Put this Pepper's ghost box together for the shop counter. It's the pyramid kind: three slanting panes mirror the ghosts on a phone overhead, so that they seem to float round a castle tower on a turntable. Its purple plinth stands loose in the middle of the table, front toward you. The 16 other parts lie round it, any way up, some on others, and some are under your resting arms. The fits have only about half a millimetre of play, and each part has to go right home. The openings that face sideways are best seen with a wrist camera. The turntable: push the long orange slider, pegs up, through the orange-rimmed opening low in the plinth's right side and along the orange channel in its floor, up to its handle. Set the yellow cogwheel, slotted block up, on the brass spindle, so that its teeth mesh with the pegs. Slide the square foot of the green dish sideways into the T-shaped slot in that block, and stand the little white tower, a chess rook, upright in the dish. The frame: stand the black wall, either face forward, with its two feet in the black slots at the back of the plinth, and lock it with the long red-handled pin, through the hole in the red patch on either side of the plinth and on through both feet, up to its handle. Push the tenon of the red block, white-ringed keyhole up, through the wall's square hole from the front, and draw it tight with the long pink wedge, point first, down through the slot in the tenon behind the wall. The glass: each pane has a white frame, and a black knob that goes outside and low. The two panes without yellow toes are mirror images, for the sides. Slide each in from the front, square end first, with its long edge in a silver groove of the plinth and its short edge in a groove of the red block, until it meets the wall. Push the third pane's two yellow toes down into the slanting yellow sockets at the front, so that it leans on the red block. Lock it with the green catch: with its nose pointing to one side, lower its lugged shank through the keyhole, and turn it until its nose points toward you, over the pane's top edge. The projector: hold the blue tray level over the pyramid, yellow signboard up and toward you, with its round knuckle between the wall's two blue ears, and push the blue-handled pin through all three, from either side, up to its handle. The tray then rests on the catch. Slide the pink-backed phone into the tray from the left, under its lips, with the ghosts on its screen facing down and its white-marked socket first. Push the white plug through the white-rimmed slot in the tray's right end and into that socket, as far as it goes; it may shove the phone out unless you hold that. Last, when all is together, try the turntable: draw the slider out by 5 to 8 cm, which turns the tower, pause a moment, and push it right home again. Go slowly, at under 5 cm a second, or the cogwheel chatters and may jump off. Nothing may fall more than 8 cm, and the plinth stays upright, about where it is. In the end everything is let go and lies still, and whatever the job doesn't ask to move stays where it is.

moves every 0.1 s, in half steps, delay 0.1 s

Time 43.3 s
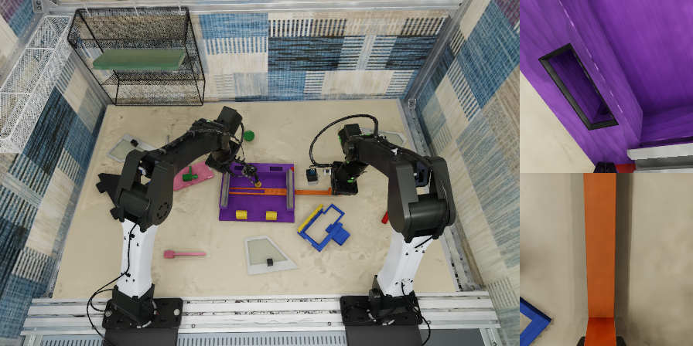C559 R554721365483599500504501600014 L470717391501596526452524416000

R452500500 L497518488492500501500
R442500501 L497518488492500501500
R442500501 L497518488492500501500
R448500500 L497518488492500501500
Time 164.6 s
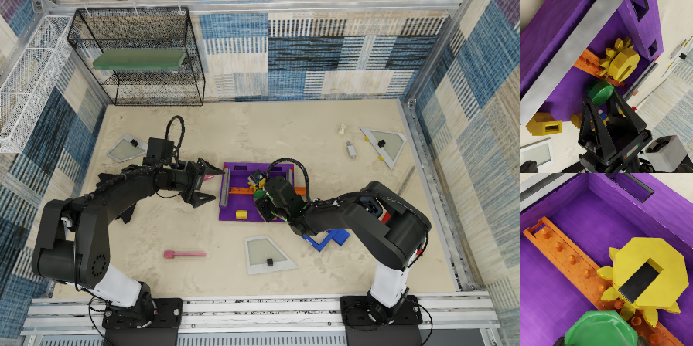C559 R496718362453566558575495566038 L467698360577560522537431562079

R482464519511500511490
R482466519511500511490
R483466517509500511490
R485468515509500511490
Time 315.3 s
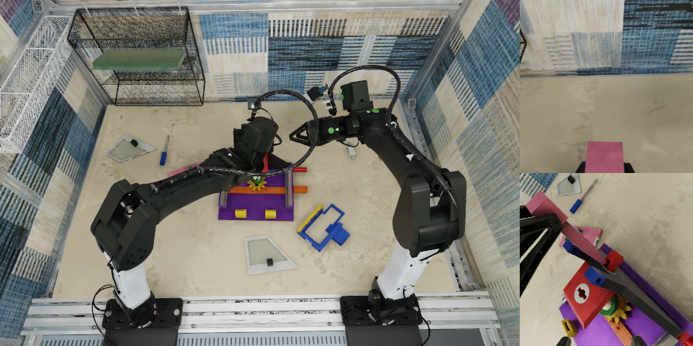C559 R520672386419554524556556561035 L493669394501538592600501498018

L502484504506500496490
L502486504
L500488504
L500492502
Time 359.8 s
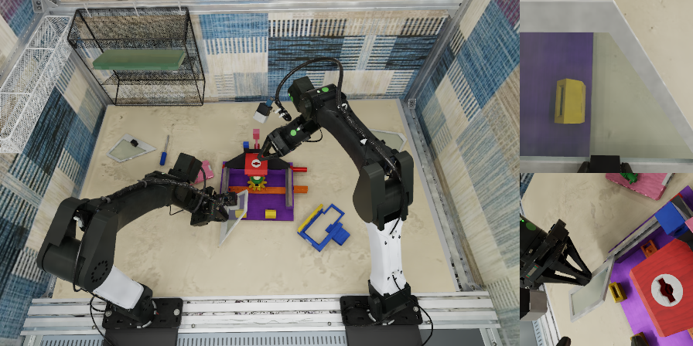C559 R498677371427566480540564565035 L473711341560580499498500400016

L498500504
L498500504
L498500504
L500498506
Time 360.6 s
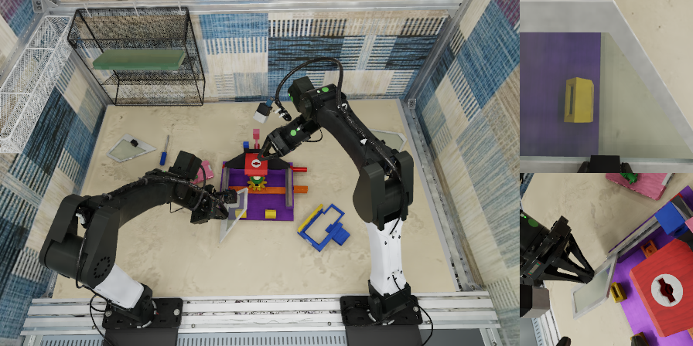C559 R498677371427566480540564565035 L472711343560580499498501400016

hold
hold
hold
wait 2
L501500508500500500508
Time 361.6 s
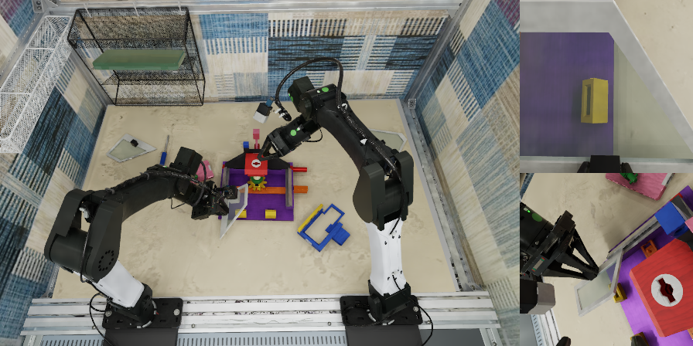C559 R498677371427566480540564565035 L473711347560580500498501400016

L500502526
L500502526500498500500
L500502524
L501502518
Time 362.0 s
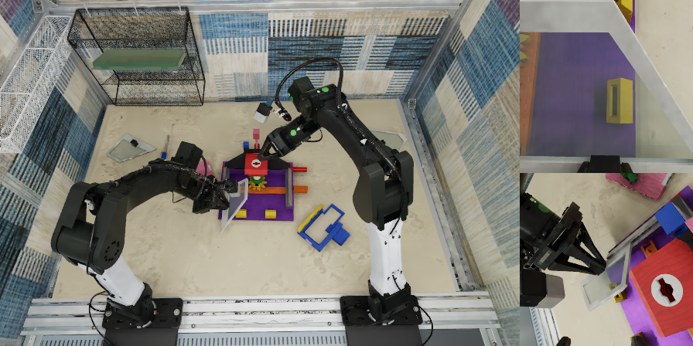C559 R498677371427566480540564565035 L473711351560580500499501400016

L499502516
L501502512502500502500
L503504510502500504500
L501504510
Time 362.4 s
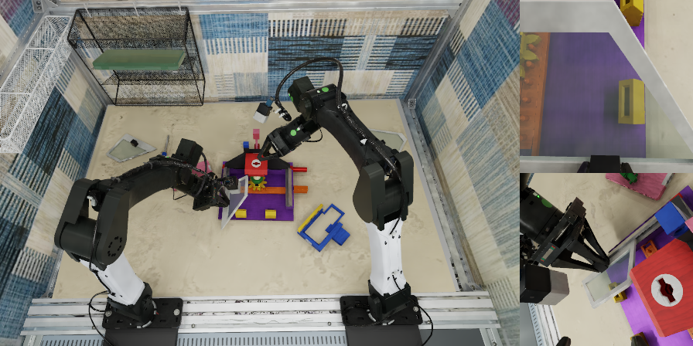C559 R498677371427566480540564565035 L473711353560580500499500400016

L497504512
L495504512502498500500
L497504510502500498500
L497504510
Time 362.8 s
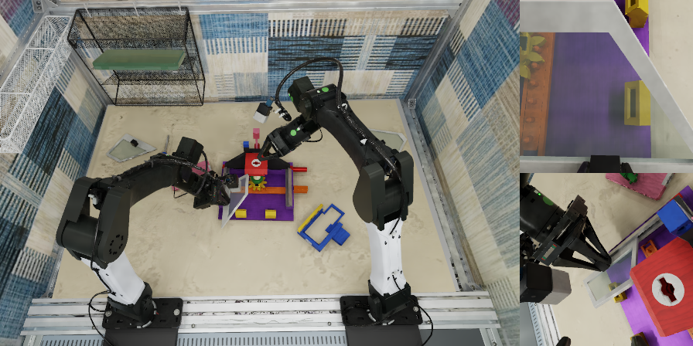C559 R498677371427566480540564565035 L473711354560580500499501400016

L497504512
L501504512502500502500
L503504510502500506500
L501504512
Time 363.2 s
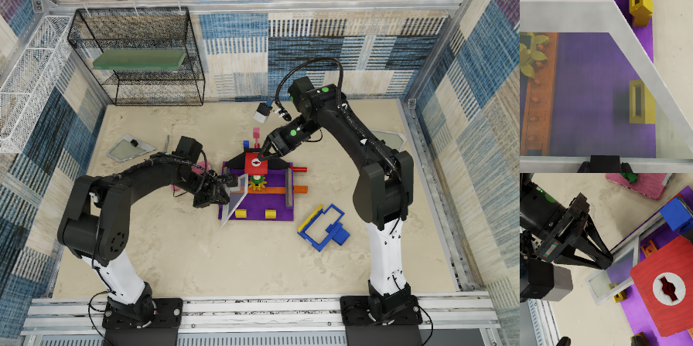C559 R498677371427566480540564565035 L473711355561580500499501400016

L497504514502498504500
L495504514
L497504514
L497504510
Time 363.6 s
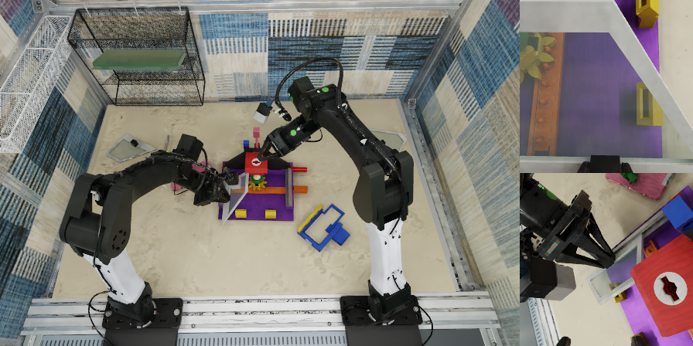C559 R498677371427566480540564565035 L473711357560580500499501400016

L497506510
L497506510
L497506510
L497506510
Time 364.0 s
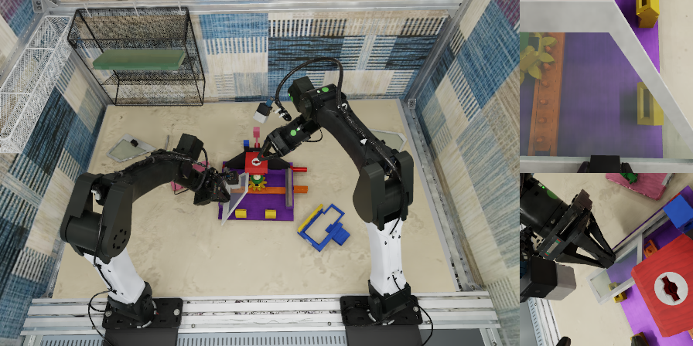C559 R498677371427566480540564565035 L473711357560580499499500400016

L497506508
L500504506
L500502504
L500502504
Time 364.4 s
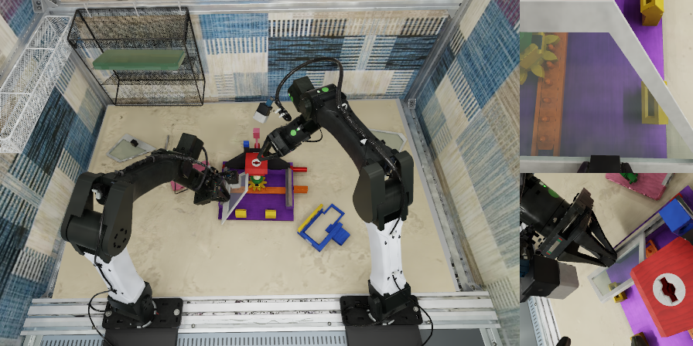C559 R498677371427566480540564565035 L473711357560580500499501400016

L500502504
L500502504
L500502504
L498502504
L498502504
L498502504
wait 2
L499502510500498500500
L499504518500498498500
L500502528
L499502536
L499502540
L499502540
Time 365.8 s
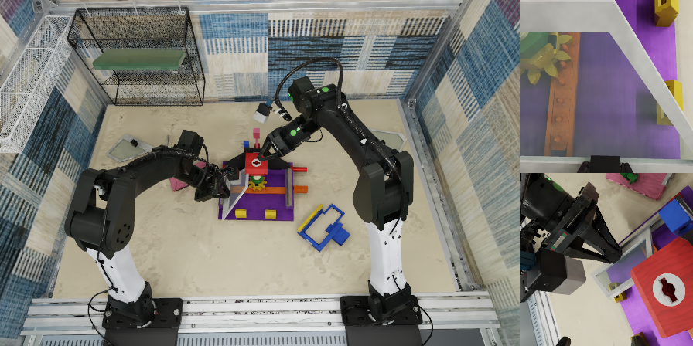C559 R498677371427566480540564565035 L473711361560580500500500400016

L499502538
L499502534
L498502526
L498502520
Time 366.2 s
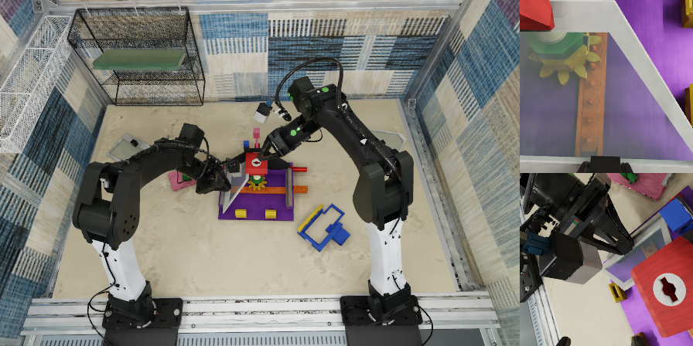C559 R498677371427566480540564565035 L473711366560580501500501400016

L499502518
L499502514
L499502512
L499502512
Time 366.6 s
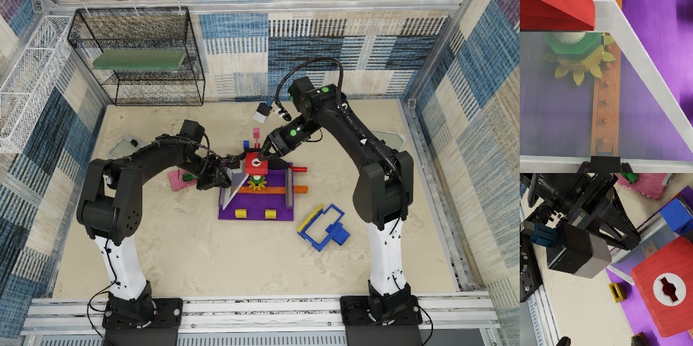C559 R498677371427566480540564565035 L473711370560580501500501400016

L499502512
L499502512
L499502508
L500502506
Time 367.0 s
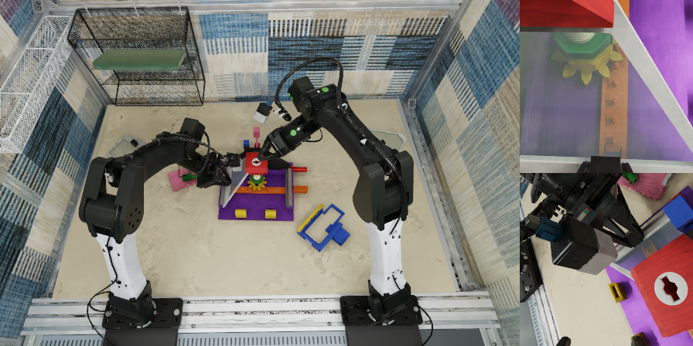C559 R498677371427566480540564565035 L473711371559580501500501400016

L500502506
L500502506
L500502506
L500502506
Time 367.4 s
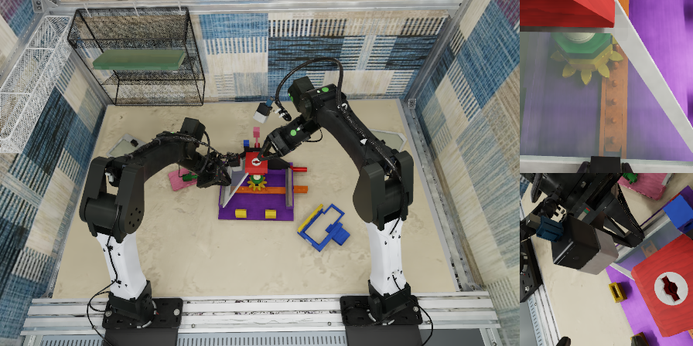C559 R498677371427566480540564565035 L473711371559581501500501400016

L500502506
L500502506
L500502506
L500502506
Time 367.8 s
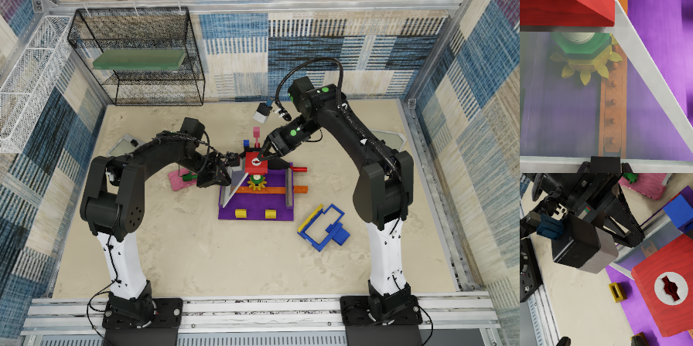C559 R498677371427566480540564565035 L473711371560580500500500400016

L500502506
L500500506
L500502506
L500502506
L500500506
L500502506502500498518
L500502506502500498518
L500500500502500498511
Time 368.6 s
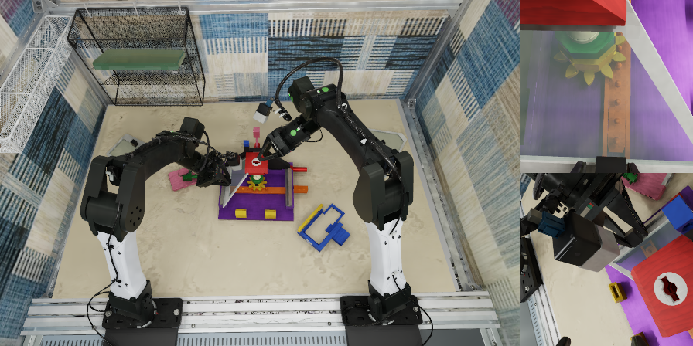C559 R498677371427566480540564565035 L473711372561580501500501400028

L501500490
L501500490
L501500490
L499494488496502502500
L497486484496502504500
L491478485496502504500
L485472485496502504500
L479464486
L479454486
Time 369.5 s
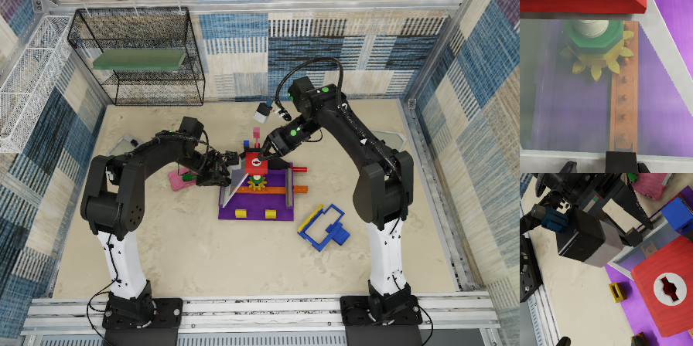C559 R498677371427566480540564565035 L472712373560580502500502400033

L479448484
L481444484
L481438484
L483434485
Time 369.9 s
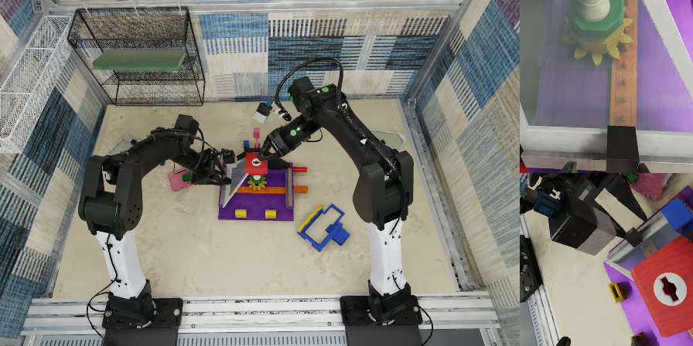C559 R498677371427566480540564565035 L469710373559581500501500400033

L481434484
L481436486498500496500
L472446502498492494500
L465456517499484492500
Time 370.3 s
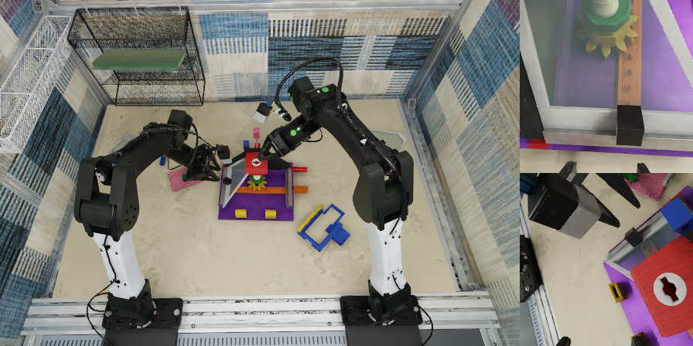C559 R498677371427566480540564565035 L465706375558581503502502400033

L455464535501476488500
L450472546501472486500
L458476547501472484500
L458482551501472482509
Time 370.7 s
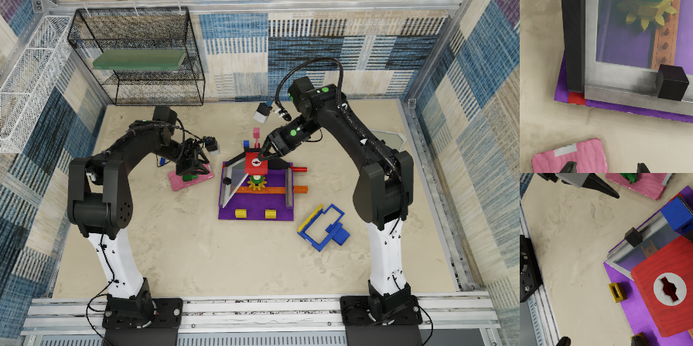C559 R498677371427566480540564565035 L456705382558580512515505401033

L458490551499472482509
L456496551498470480505
L450494550500470480500
L446492550502470480500
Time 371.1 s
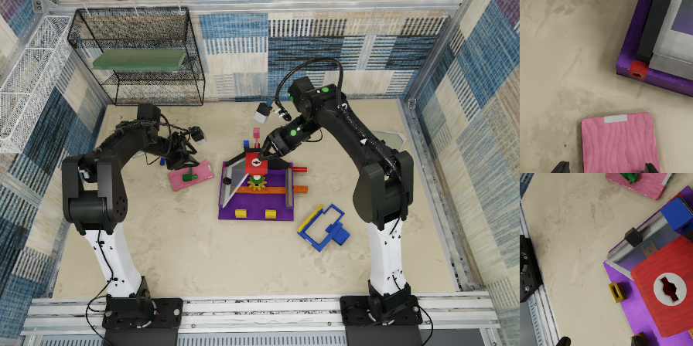C559 R498677371427566480540564565035 L446706391558577524531506405042

L444490552504470480500
L467486536501480482500
L465486533501482482500
L459486533504480480500
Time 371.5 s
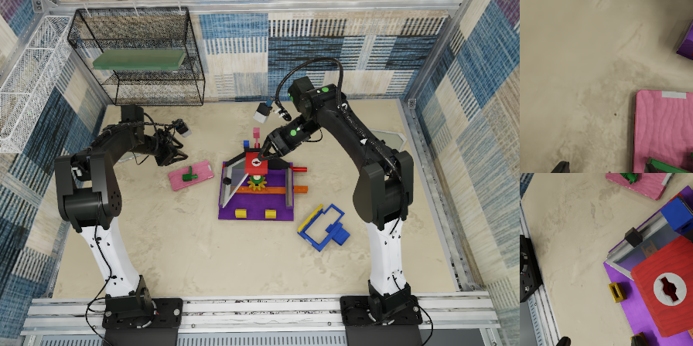C559 R498677371427566480540564565035 L435708398557575535545507411042

L447488538504476480500
L458488527501482482500
L454490526501482482500
L452488528504480480500
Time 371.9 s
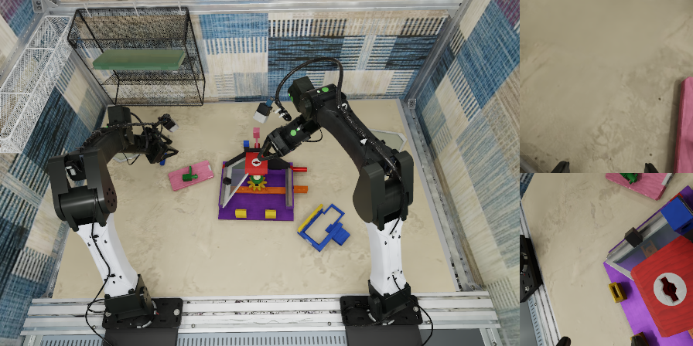C559 R498677371427566480540564565035 L425709404555571545557507418042

L441488533506478480500
L456488525505482482500
L450486522505482482500
L448484522507482483500
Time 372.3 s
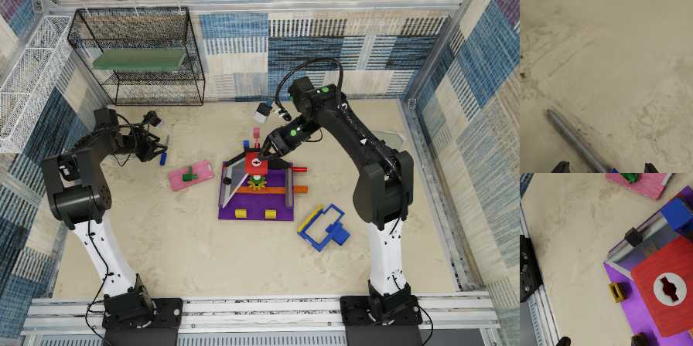C559 R498677371427566480540564565035 L414710408551567553568506427042

L436490523508480481500
L453492516505486482500
L449490516505484484500
L449484516507484485500
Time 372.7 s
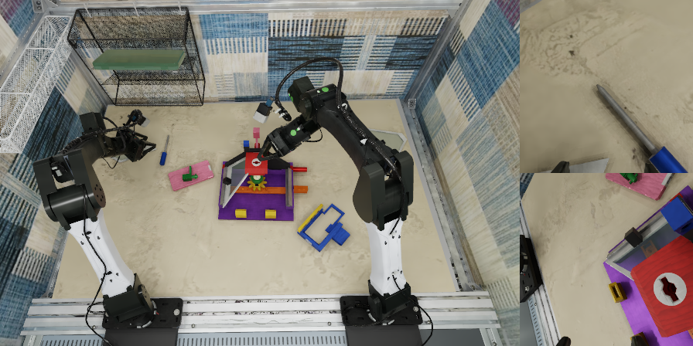C559 R498677371427566480540564565035 L403711411547563561576505435042

L442482518509484483500
L449484514507486485500
L455486511507488485500
L469484508507492487500
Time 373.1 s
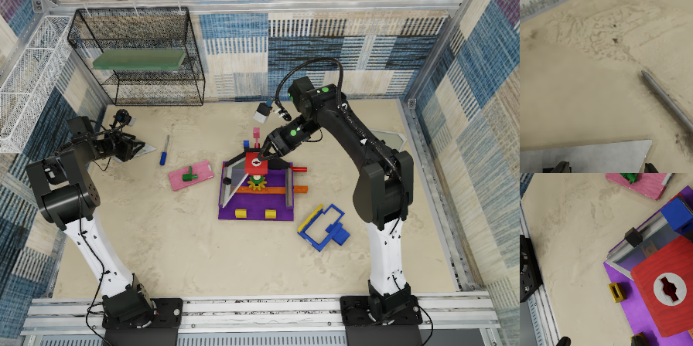C559 R498677371427566480540564565035 L392712412543560568583504444042

L479484508507496489500
L483486507505498488500
L488488505503498488500
L488488503503498488500
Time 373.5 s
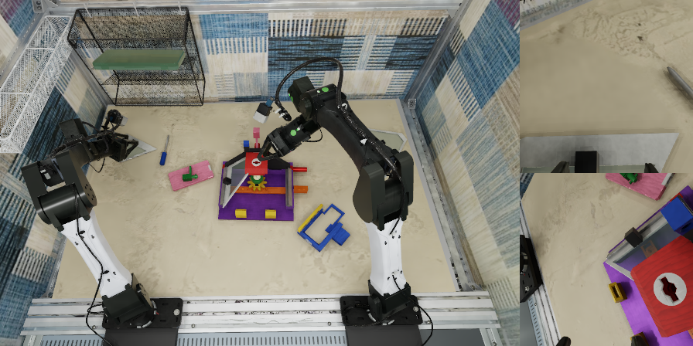C559 R498677371427566480540564565035 L387712413540557571586504449042

L490486503505500490500
L492486503505500490500
L492488503503500490500
L496488504503500490500
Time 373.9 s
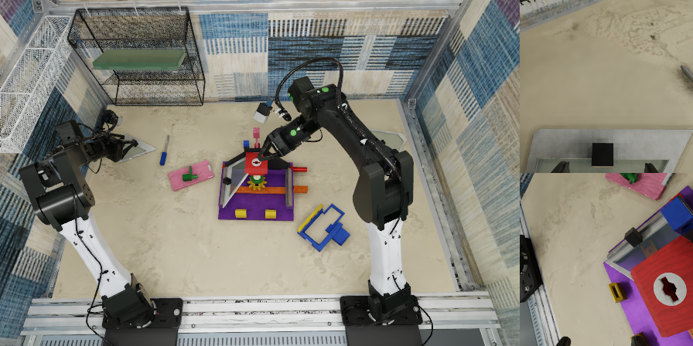C559 R498677371427566480540564565035 L384712413539556573587503451042

L502486502503502492500
L506486502503504492500
L508486503503504492500
L508488501501504492500
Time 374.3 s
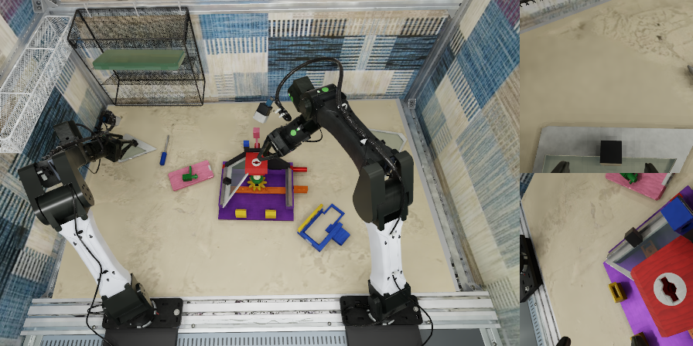C559 R498677371427566480540564565035 L383712413538555574588503452042

L508488501501504492500
L508490501500504494500
L506496498498502494500
L506502496
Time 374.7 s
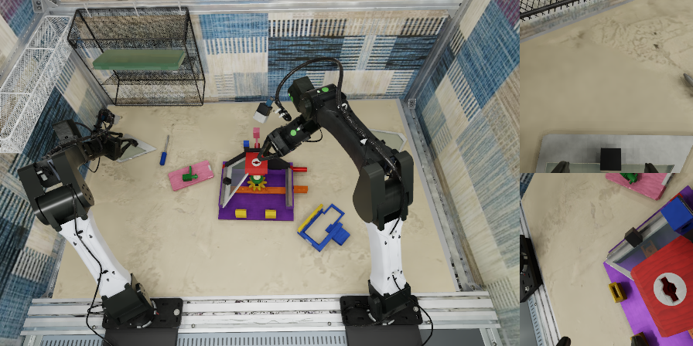C559 R498677371427566480540564565035 L383710414540553575587502451042

L504504496
L502504496
hold
hold
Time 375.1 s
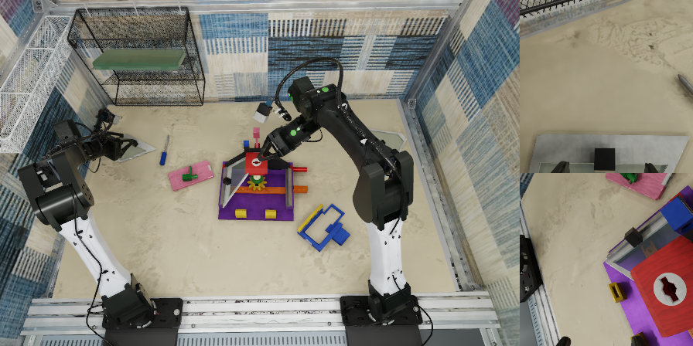C559 R498677371427566480540564565035 L384710414541553574587500451042

hold
L511512509490500505500
L523524518481500511500
L523534518469500518500
L523542512460500523500
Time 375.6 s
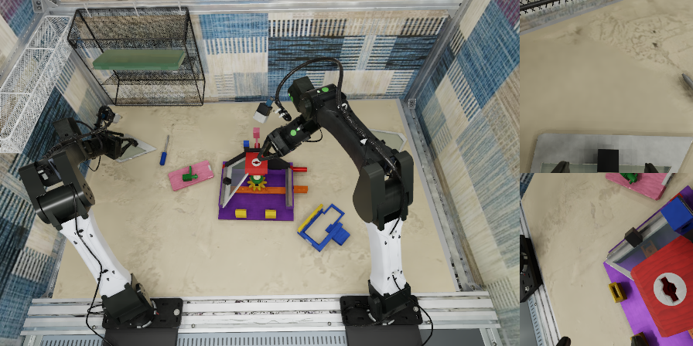C559 R498677371427566480540564565035 L384711415540557572588499452042

L506542494458500527500
L488540477458498527500
L486542473464498521500
L492542479473500516500
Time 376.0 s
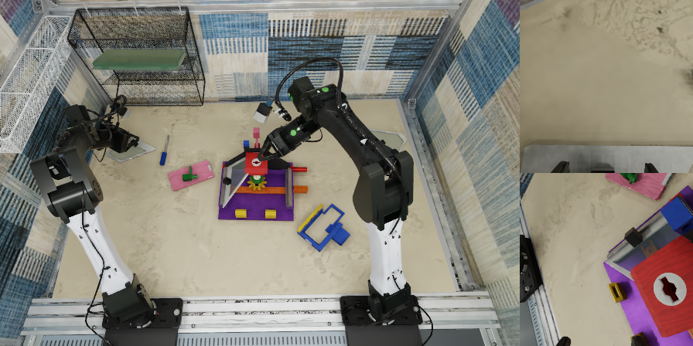C559 R498677371427566480540564565035 L387713418536569563587500451042

L499540486481502513500
L501534492485502511500
L502526498491502509500
L506520506495502508500
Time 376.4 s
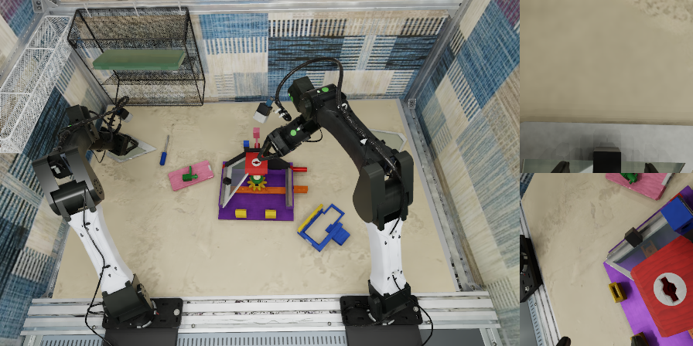C559 R498677371427566480540564565035 L384719416532577555588498452042

L509518509497502508500
L508514507500502506500
L506508506500502506500
L504504506500502506500
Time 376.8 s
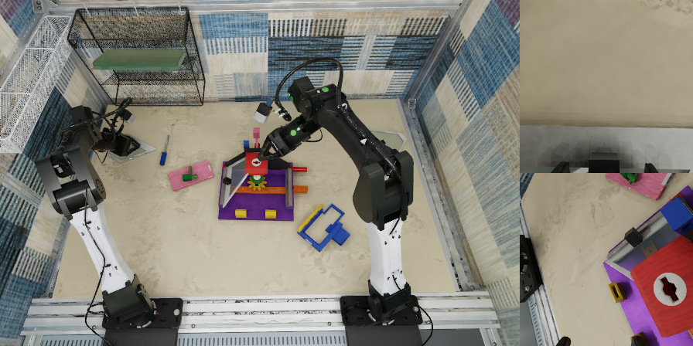C559 R498677371427566480540564565035 L385721416532578553588498452042

L502504506500502506500
L502504504500502506500
L504504502500502506500
L504504502
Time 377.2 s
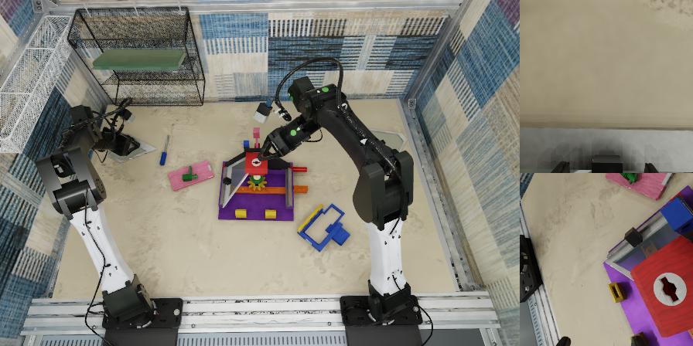C559 R498677371427566480540564565035 L385721417531578554588498452042

L504504502
hold
hold
hold
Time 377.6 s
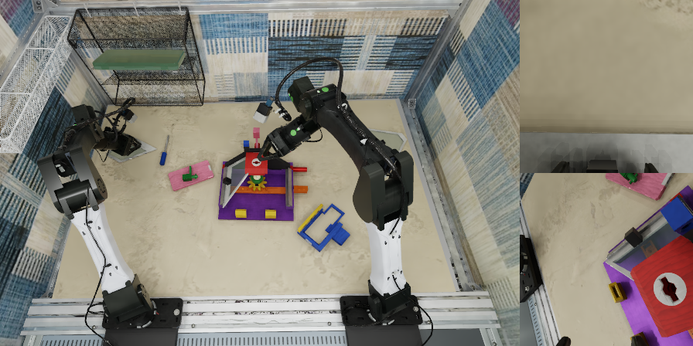C559 R498677371427566480540564565035 L386721417530579553587500451042

hold
hold
L500500500500500500460
L502498500500500500460
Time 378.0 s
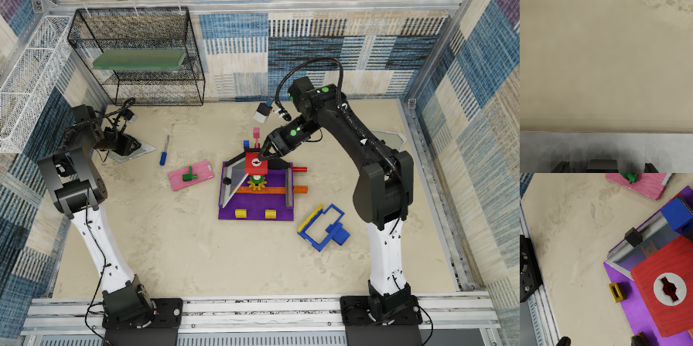C559 R498677371427566480540564565035 L386722417530579553587500451031

L500498500500500500481
L502498500500500500486
L502498500500500500486
L502498500500500500486
R525486508506504500500 L500476500
R551474518510508499500 L500452500
R553472518510508499500 L500450500
